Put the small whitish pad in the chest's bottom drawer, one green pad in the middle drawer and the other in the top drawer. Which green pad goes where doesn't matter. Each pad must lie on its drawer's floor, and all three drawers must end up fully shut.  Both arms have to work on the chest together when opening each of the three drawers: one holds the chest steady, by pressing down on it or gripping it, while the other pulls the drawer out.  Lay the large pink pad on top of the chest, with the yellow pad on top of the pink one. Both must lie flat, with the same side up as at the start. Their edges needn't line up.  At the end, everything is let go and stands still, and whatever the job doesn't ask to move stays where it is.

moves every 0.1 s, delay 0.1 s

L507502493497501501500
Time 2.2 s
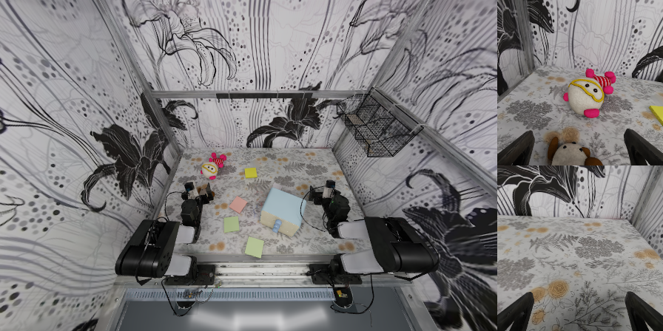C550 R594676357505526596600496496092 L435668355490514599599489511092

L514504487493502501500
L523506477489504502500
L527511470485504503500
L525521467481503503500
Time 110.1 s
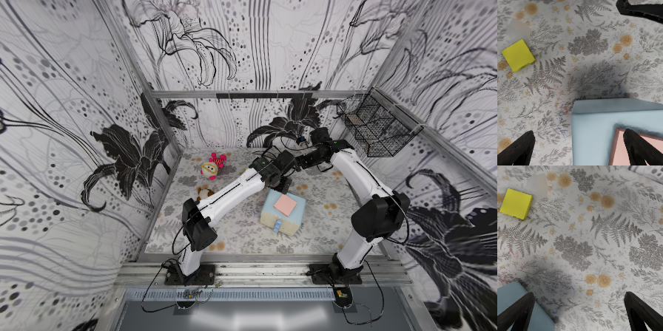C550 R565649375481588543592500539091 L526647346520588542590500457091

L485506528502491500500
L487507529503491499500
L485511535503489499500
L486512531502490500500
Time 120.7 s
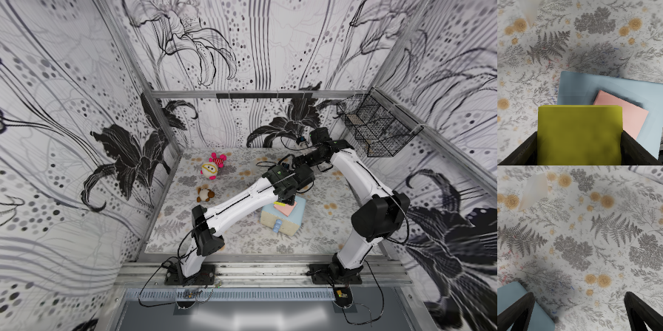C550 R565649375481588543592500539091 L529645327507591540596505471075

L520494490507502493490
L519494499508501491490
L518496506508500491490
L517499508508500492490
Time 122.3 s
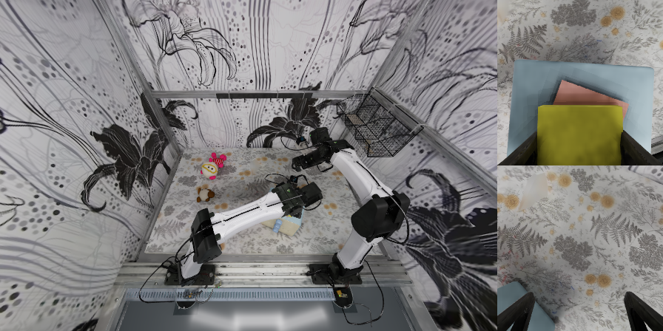C550 R565649375481588543592500539091 L538655322513589543594502466074

L505501507503499498490
L505501507503499498490
L504501507503499498490
L504501507503499498490
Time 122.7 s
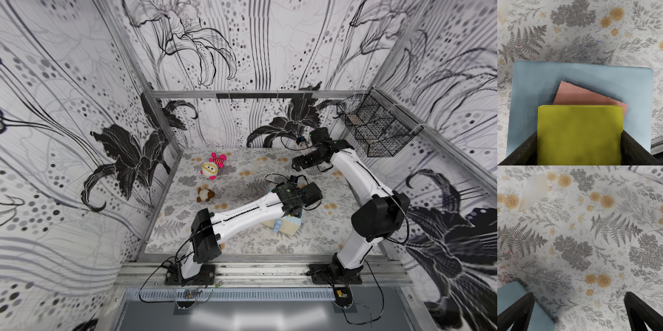C550 R565649375481588543592500539091 L538655322514589543594502466074

L503500506503500499490
L501500504
L500500502
L500499502
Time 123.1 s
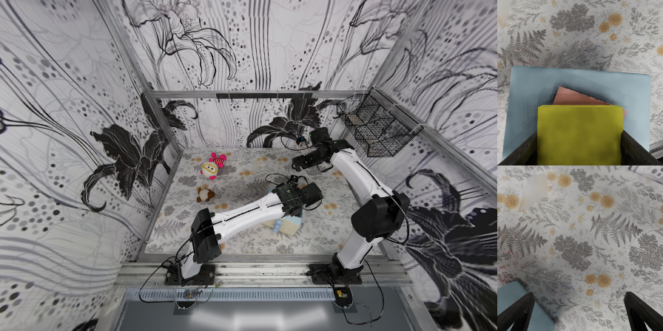C550 R565649375481588543592500539091 L539655323515588545594501466074

hold
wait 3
L499500501500500500518
L500500501500499500518
L500499501500499499514
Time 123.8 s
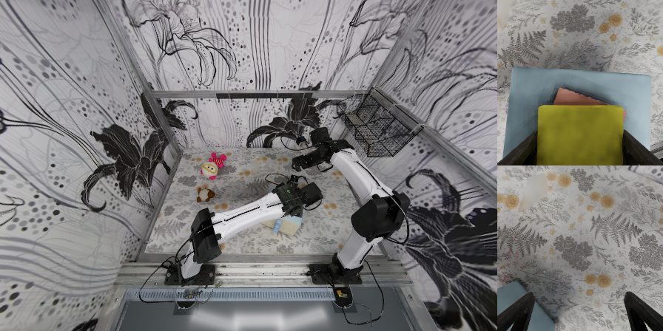C550 R565649375481588543592500539091 L539655323515588545594502466084

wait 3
L501494499
L501490498
L499476496
L497464493
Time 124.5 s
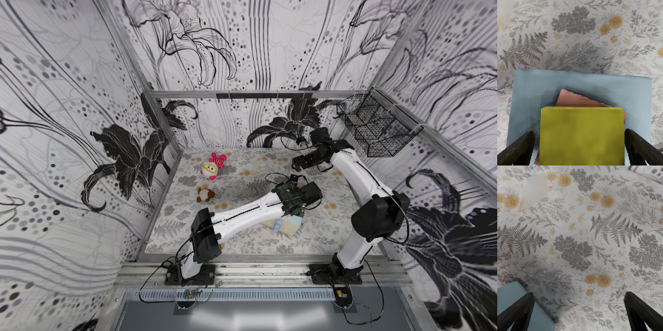C550 R565649375481588543592500539091 L539654324515587546594502466091

L487465482
L476474472
L471485469498500504500
L468483464
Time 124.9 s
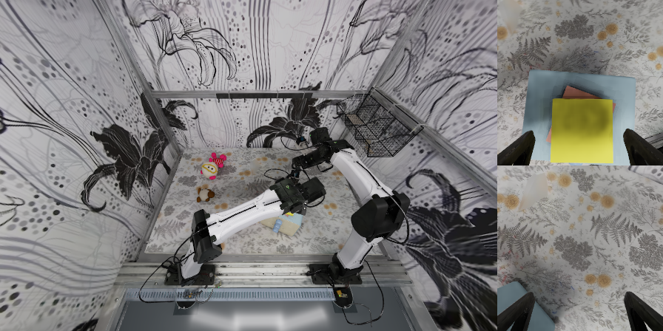C550 R565649375481588543592500539091 L537646321515588546594501467091

L466481463
L463484461
L473485472
L476486474
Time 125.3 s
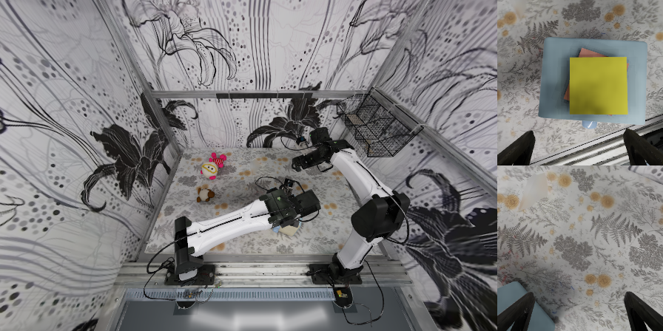C550 R565649375481588543592500539091 L528644310514588545594503465091

L476490476
L474493474
L476489475
L479488480
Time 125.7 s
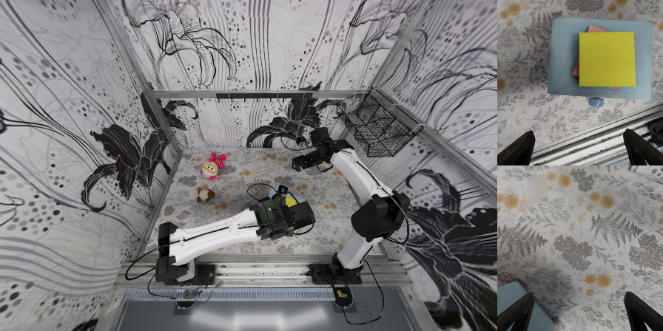C550 R565649375481588543592500539091 L522643303514588545594503465091

L483491487
L485493489
L486494489
L485493488
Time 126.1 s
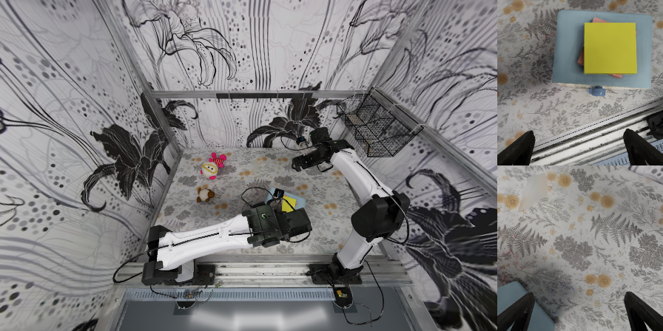C550 R565649375481588543592500539091 L519642300515588546594502466091

L485492488
L484491489
L485492489
L486493490
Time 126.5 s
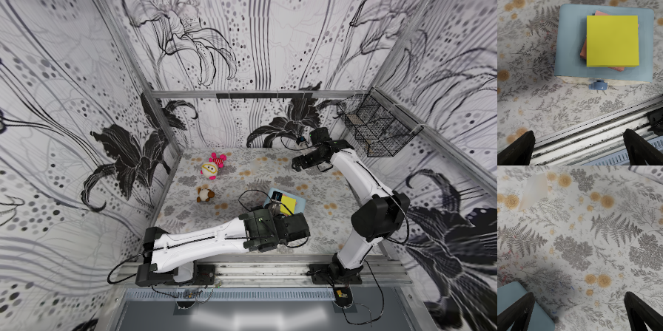C550 R565649375481588543592500539091 L517642298515588546594502466091

L488493492
L489494494
L490494495
L491494495
